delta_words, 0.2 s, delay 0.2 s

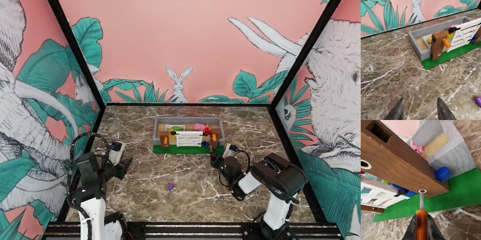R 176 838 459, -34 35 87, 70 71 -1, 14. L -228 691 359, 37 48 79, 91 0 -42, 43. Camera 884, 0 77 64, 100 -1 0

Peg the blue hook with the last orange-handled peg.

R right 1 down 1 away 5 tipaway 0 close 14 L right 0 open 1
